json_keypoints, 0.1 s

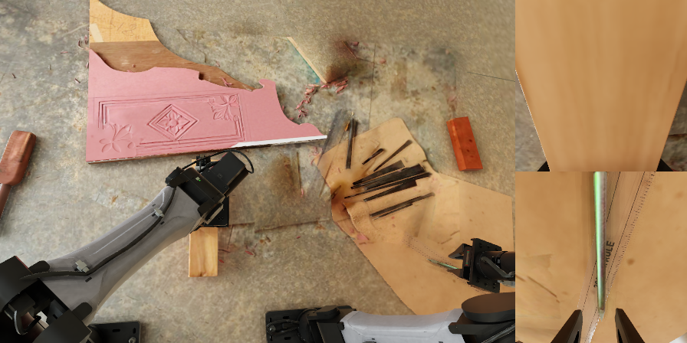R 112 -597 43, 0 1 -100, -93 36 0, 32. L 248 2 37, 2 -2 -100, -1 -100 2, 61. Camera 152 -24 712, 28 -14 -95, -4 -99 14
{"right": {"points": [111.4, -598.6, 163.0, 136.0, -606.2, 43.0, 87.6, -587.6, 43.0]}, "left": {"points": [245.4, 4.2, 156.8, 247.5, -38.5, 37.6, 248.0, 42.4, 36.1]}}

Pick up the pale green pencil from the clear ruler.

{"right": {"points": [108.3, -599.2, 147.5, 132.8, -607.1, 27.5, 84.7, -589.3, 27.5]}, "left": {"points": [245.4, 4.2, 156.8, 247.6, -32.8, 37.5, 247.9, 36.7, 36.2]}}
